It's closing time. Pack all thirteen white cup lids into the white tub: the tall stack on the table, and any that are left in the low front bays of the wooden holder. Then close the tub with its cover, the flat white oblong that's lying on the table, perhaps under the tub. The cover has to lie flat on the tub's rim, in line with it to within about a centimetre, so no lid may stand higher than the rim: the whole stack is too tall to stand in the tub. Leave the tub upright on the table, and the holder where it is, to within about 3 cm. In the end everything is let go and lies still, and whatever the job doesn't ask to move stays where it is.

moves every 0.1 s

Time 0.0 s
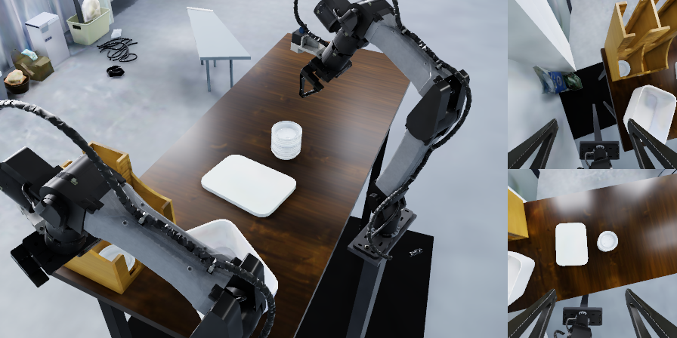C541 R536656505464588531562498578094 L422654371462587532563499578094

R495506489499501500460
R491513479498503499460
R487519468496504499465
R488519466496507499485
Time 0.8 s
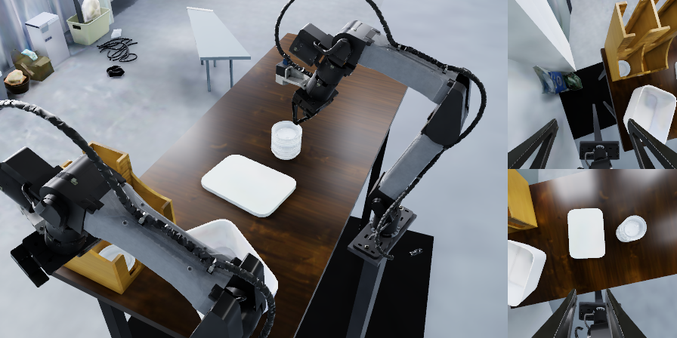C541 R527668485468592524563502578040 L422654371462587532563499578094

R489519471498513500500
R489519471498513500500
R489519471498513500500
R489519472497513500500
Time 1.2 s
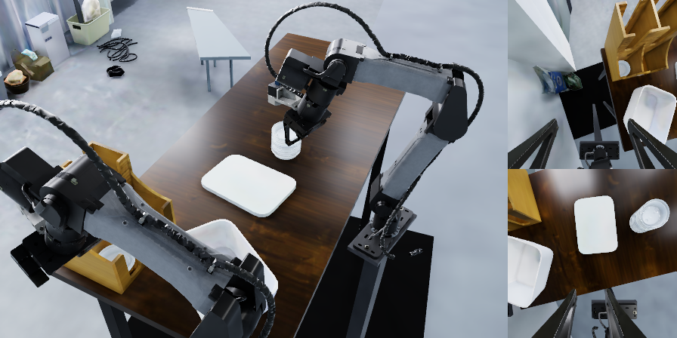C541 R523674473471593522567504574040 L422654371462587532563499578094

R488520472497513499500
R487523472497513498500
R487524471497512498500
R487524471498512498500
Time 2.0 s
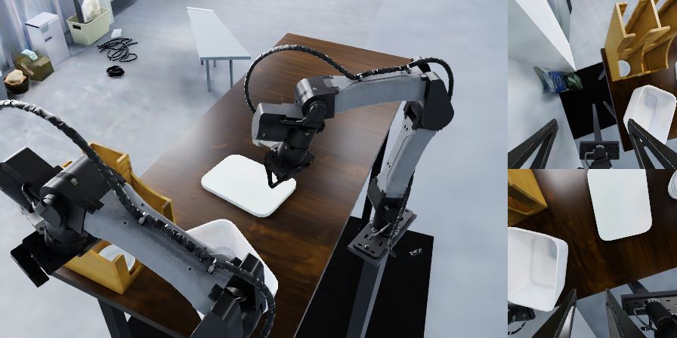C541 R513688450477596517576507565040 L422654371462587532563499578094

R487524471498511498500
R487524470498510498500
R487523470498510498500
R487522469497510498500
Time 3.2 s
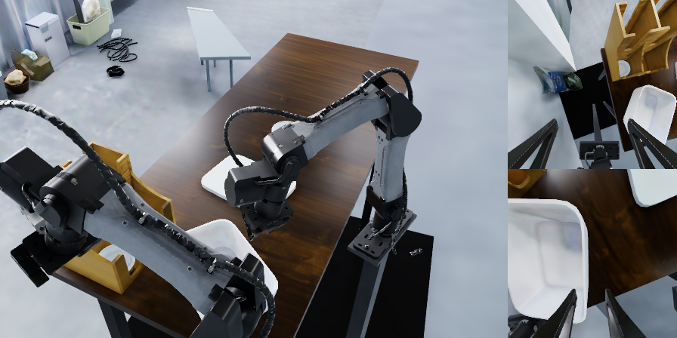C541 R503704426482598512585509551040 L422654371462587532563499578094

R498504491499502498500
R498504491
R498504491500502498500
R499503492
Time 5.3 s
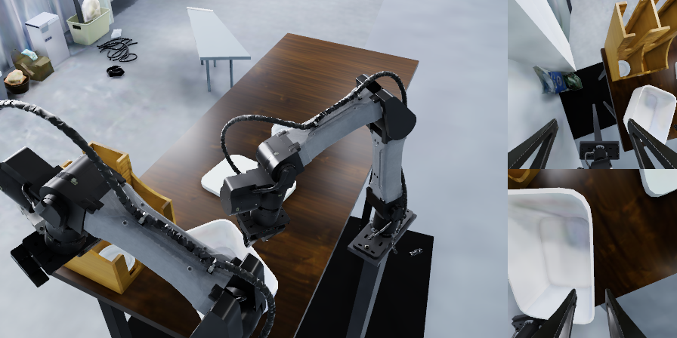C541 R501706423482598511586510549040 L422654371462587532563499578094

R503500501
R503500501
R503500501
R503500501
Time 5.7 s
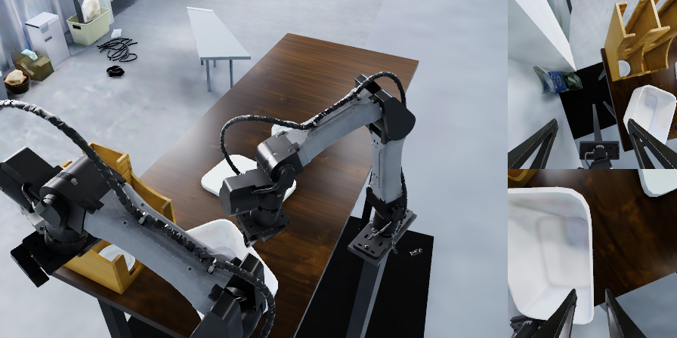C541 R501706423483598511587509549040 L422654371462587532563499578094

R503500501
R502500501
R502500501
R502500501
R500512501
R499522502
R498523502
R498526503
R496523503
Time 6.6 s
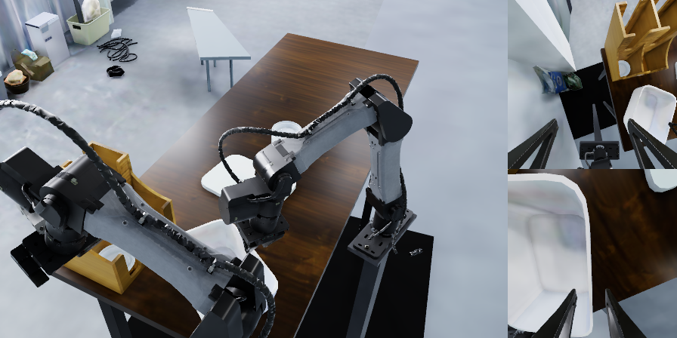C541 R501712423485598512587507549040 L422654371462587532563499578094

R496522503
R497520502
R497517503
R497515503
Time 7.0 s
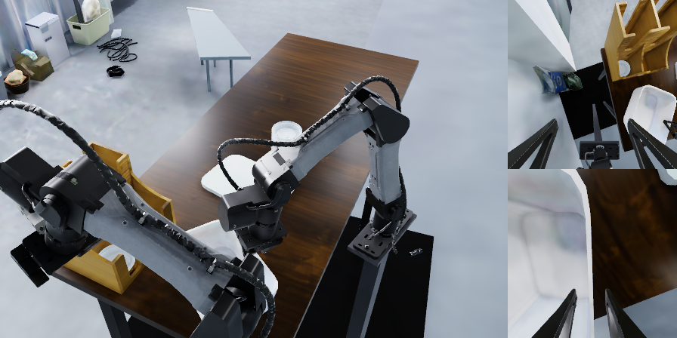C541 R500716422484598512587508549040 L422654371462587532563499578094

R498515504
R498515505
R499516505
R499514505
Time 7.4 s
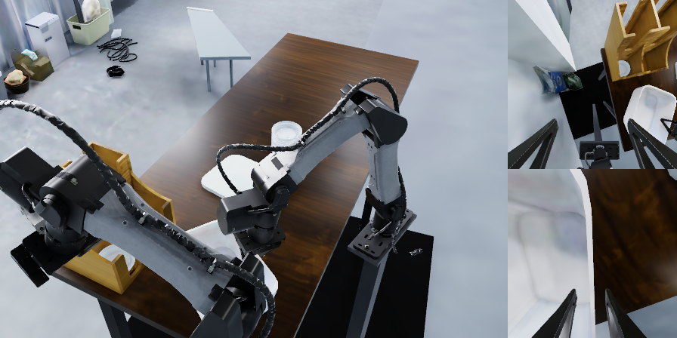C541 R499719422484598512587509549040 L422654371462587532563499578094

R500511505
R501508505
R501507505500499500460
R502507504500498499460
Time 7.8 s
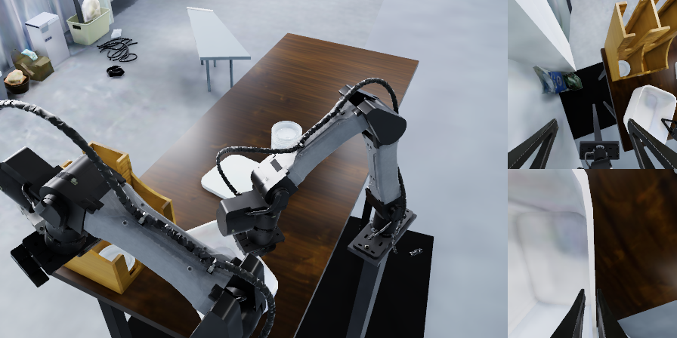C541 R499720423483598511587509549011 L422654371462587532563499578094

R502506505500498499482
R502506505
R502506504
R502506504
R502506505
R502506505
R502506505
R502506504
R502506505
R502505504
R502505504
R502505504
R502496504
R502487504
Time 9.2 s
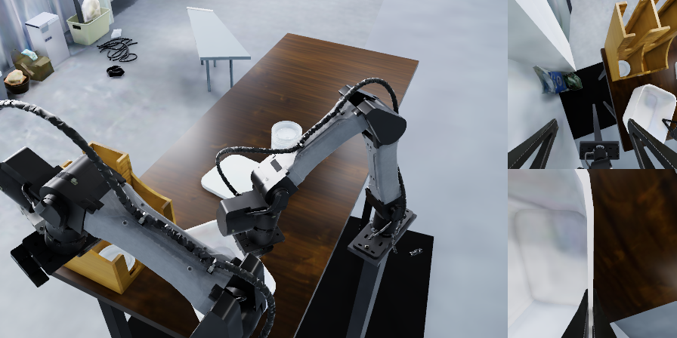C541 R499720423484598511587509549005 L422654371462587532563499578094

R504478506
R505470508
R512472518500493501496
R519476527499487503496
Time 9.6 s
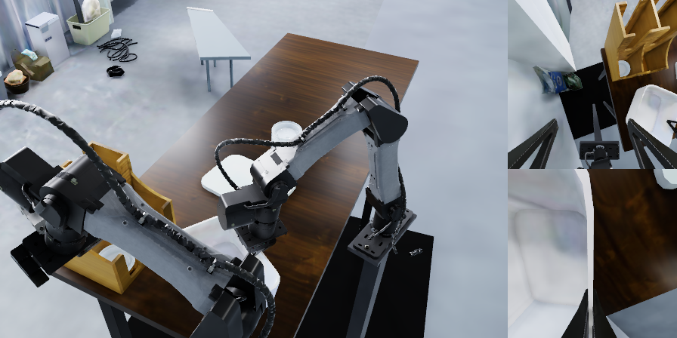C541 R502717426487598512586505551005 L422654371462587532563499578094

R516481523499488504496
R518489524499486504496
R516494524499484504496
R515496521499484504496
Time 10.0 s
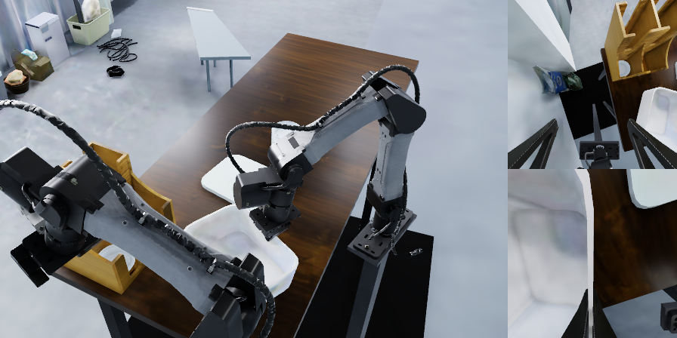C541 R510716435488599510579504561005 L422654371462587532563499578094

R514493523498484505496
R510492520498484506496
R510494519498484506496
R505494513499488506496
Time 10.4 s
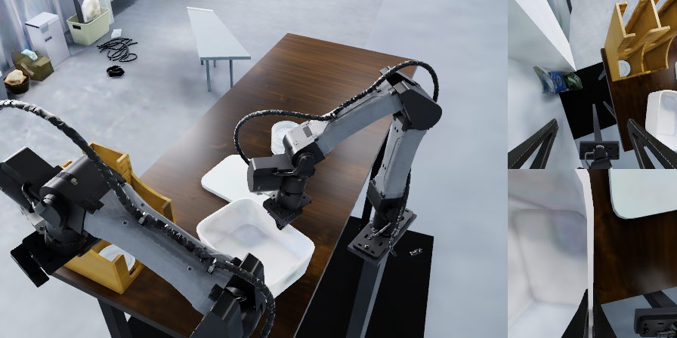C541 R517716444487599508572504569005 L422654371462587532563499578094

R501498508498489506496
R499500505498490506496
R499502506498491506496
R497499504499493506496
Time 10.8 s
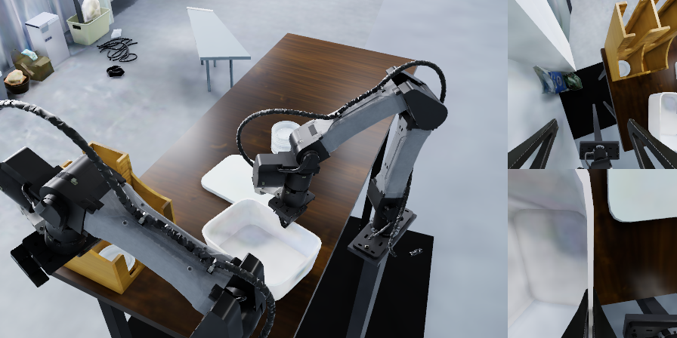C541 R519718446486599507566504575005 L422654371462587532563499578094

R495500501499495506496
R495502500498496505496
R496504500498497505496
R498505500499498504496
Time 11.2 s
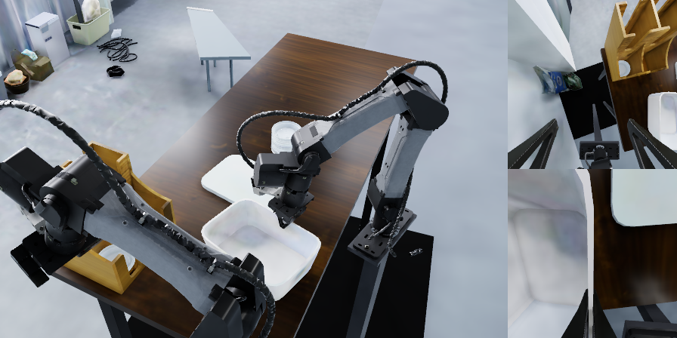C541 R518719447483598506564506576005 L422654371462587532563499578094

R498505499499498503496
R499502499499498503496
hold
hold
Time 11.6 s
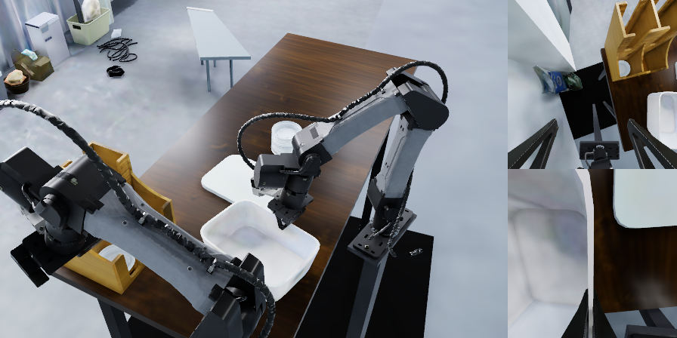C541 R517720447482598506564507576005 L422654371462587532563499578094

hold
hold
hold
hold
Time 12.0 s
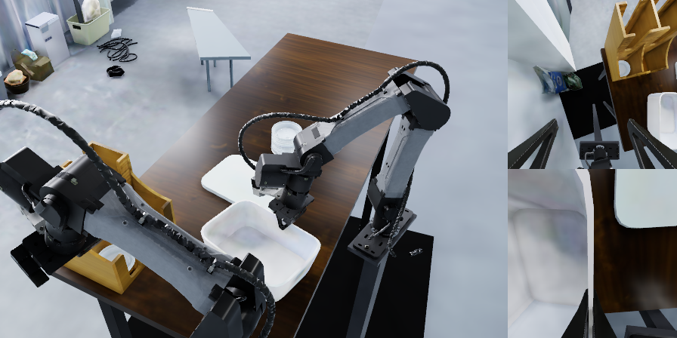C541 R518720447481598505563509577005 L422654371462587532563499578094

hold
hold
hold
R501501501500501499536
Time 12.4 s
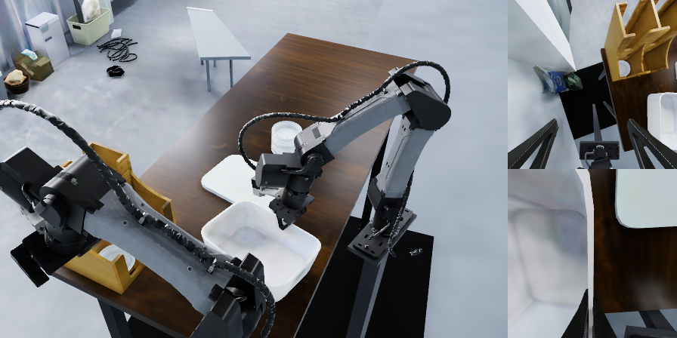C541 R518720447481598504563509577010 L422654371462587532563499578094

R500501501500501499536
R500500501500501500525
hold
R498499501
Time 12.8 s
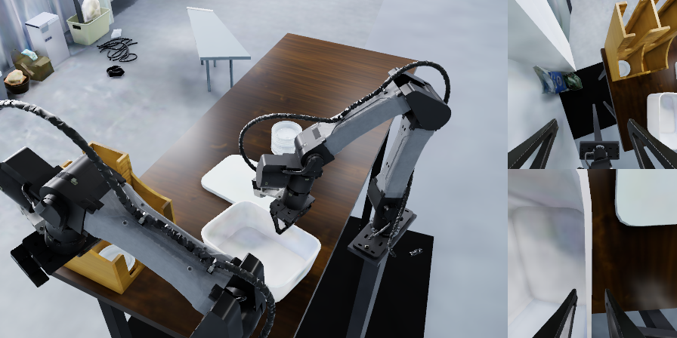C541 R518720447481598504563509577039 L422654371462587532563499578094

R498498501
R497498501
R499487501
R500476500
R501463500
R499454499
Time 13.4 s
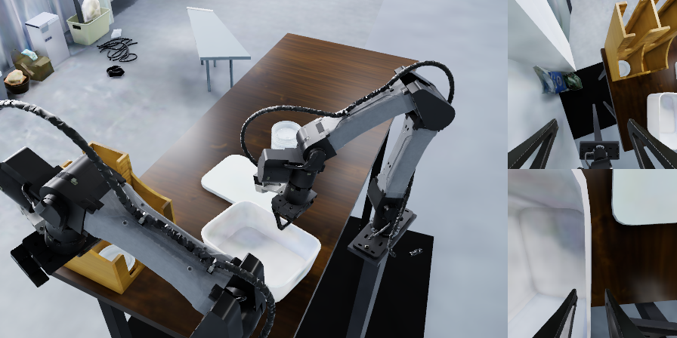C541 R519715447481598504563509577039 L422654371462587532563499578094

R494455498504498501484
R491461497508495499484
R486472496513490499491
R482482497518486499500
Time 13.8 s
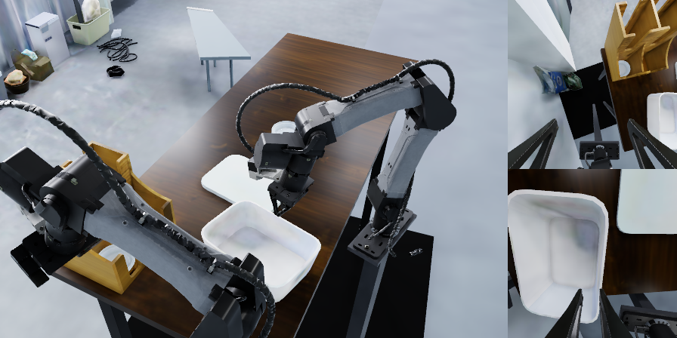C541 R515703444478597507557507582024 L422654371462587532563499578094

R479488499522484499500
R474488500523484501500
R470486500524483502500
R468484500524483503500
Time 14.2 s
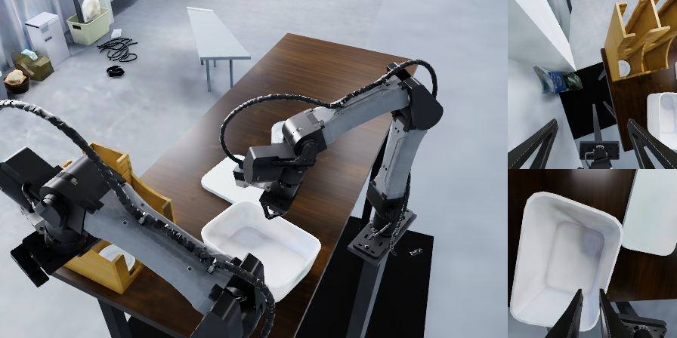C541 R508702441476595520540491591024 L422654371462587532563499578094

R467484500524483504500
R467484499524483504500
R467484499524483504500
R466484498524482504500
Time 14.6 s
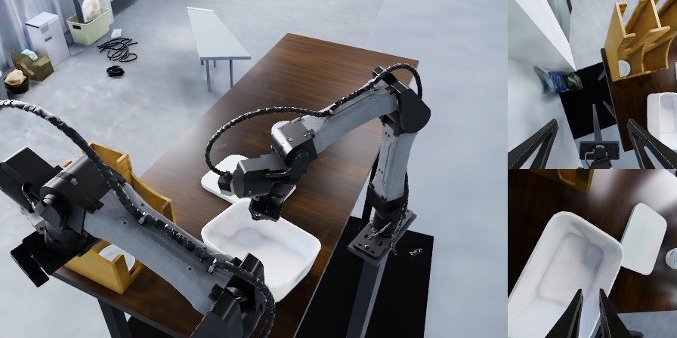C541 R500699439469589533523473594024 L422654371462587532563499578094

R465485498524482505500
R464486497524482505500
R462487495524482506500
R460487493524482507500
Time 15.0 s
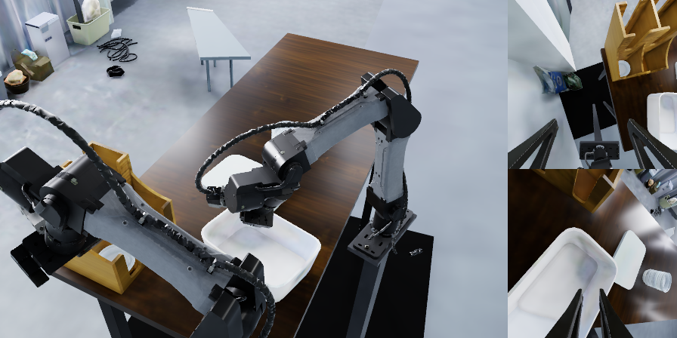C541 R493698437461581544504454589024 L422654371462587532563499578094

R459489492523481507500
R458490492523481507500
R456491491522481508500
R454493489522481508500
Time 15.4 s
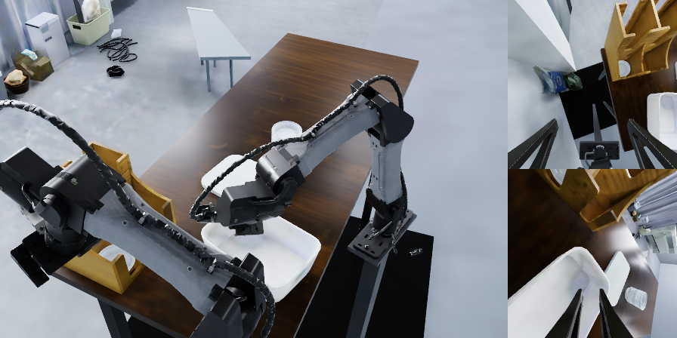C541 R483698434450571549488438577024 L422654371462587532563499578094

R451498486522482508500
R449504484521483507500
R457505487517487506500
R457505486516488507500
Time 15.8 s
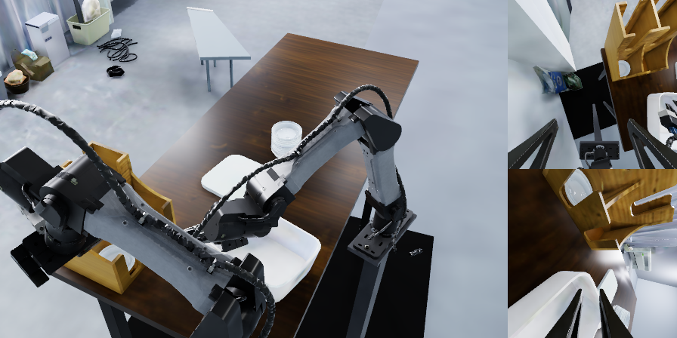C541 R472703431440562551475425562024 L422654371462587532563499578094

R455504485515488508500
R457505486514489508500
R456510485514489508500
R454510485513489509500
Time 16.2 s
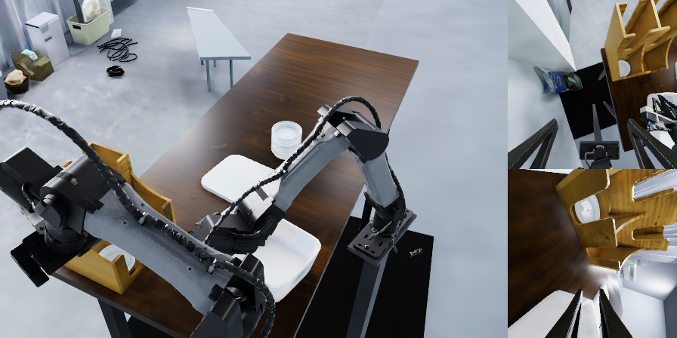C541 R462709427432554549468418547024 L422654371462587532563499578094

R455510485513489509500
R454512485513489509500
R455509485512490509500
R456506487510491510500
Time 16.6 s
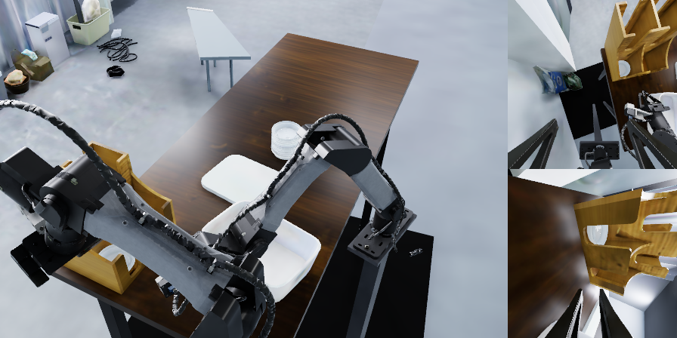C541 R453718422425548546463412530024 L422654371462587532563499578094

R462500490507494510500
R467497491506495510500
R471496491504496509500
R474497491503496508500
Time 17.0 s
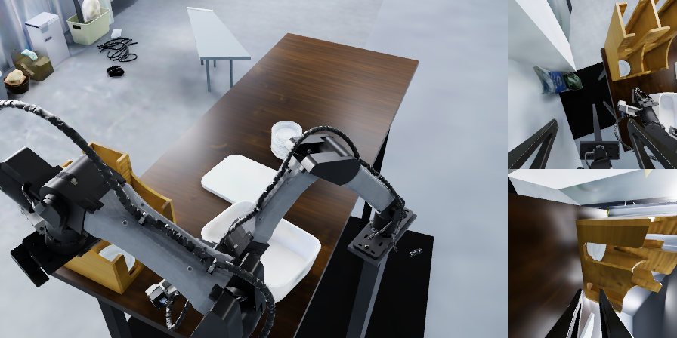C541 R446720420420542544464409520024 L422654371462587532563499578094

R477499493502497507500
R479500494501498507500
R481500494501498506500
R482500494500498506500
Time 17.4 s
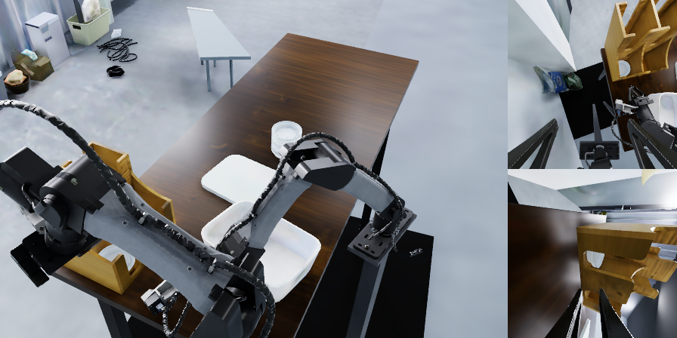C541 R443722419418539543464408515024 L422654371462587532563499578094

R482500494500498506500
R483500494500498506500
R485499495499499506500
R488497496498500505500
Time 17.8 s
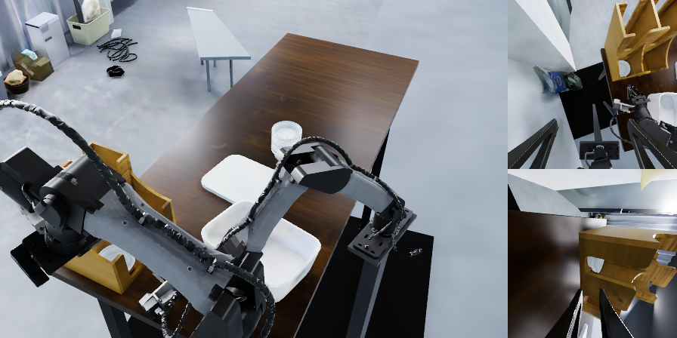C541 R441723418417538542464408511024 L422654371462587532563499578094

R489496497497500506500
R489495497497501506500
R490496497497501505500
R491497498497501505500
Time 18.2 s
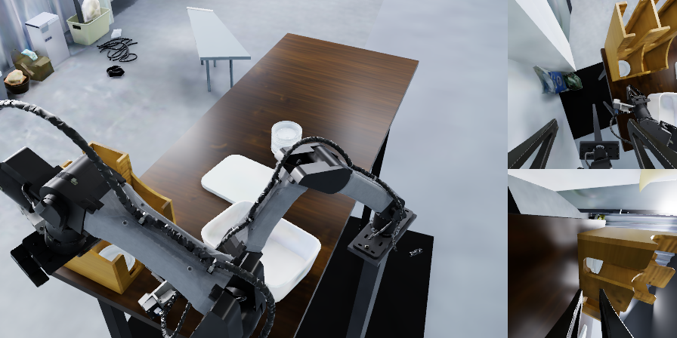C541 R440723418417537541464407511024 L422654371462587532563499578094

R491497497497501505500
R491498497497501505500
R491497497497501505500
R491497498497501505500
R491497498497501505500
R491497498497501505500
R491497497497501505500
R491497497497501505500
R492498498497501505500
R494499499497501504500
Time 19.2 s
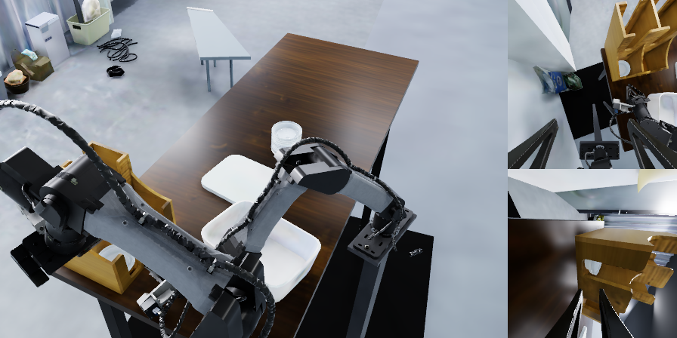C541 R439722417416536541465407512024 L422654371462587532563499578094

R494499499497501503500
R495500499498501503500
R495500499498501503500
R495500498498501503500
R495500498498501503500
R495500498498502503500
R495500498498501503500
R495500498498501503500
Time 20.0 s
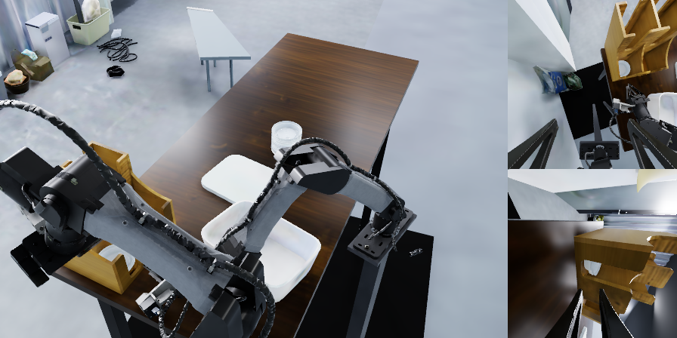C541 R439722417416536541466407512024 L422654371462587532563499578094

R495500499498502503500
R495500499498502503500
R490502503498502503500
R484505507498502503500
R479507510498501503500
R478507511498501502500
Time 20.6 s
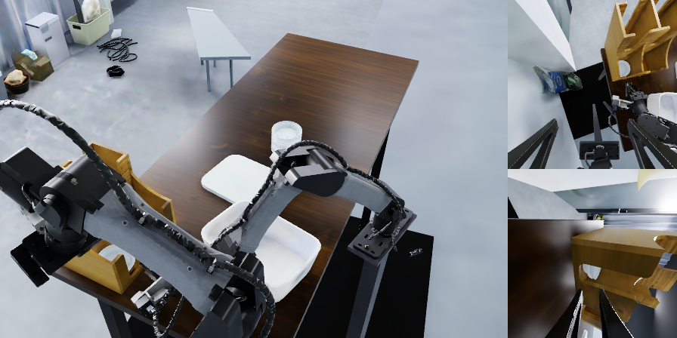C541 R436724420417536542466407513024 L422654371462587532563499578094

R483504506
R484502503498500503500
R486502501
R488504500
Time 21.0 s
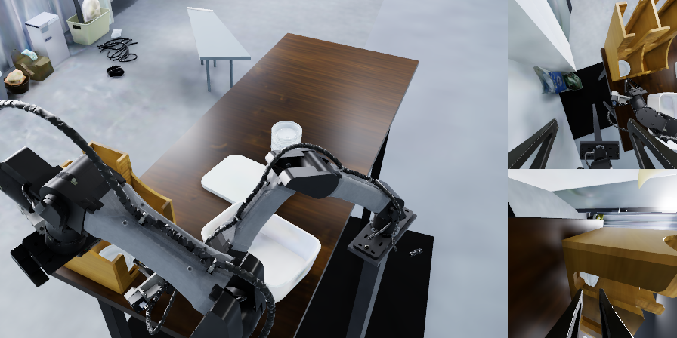C541 R432724422416536541467407513024 L422654371462587532563499578094

R489504502
R488503503
R487503502
R488505501
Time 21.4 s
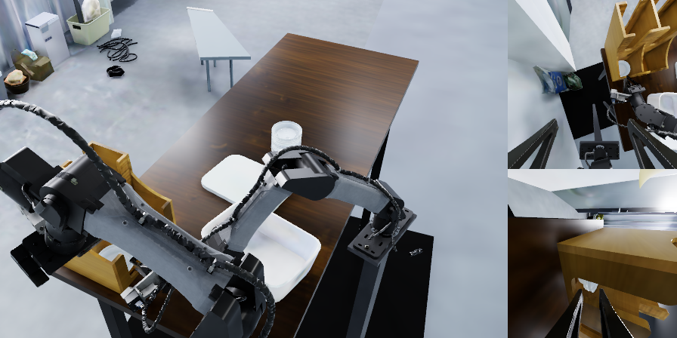C541 R429725423416536541467407513024 L422654371462587532563499578094

R490508501
R493507500
R494504500
R494501499
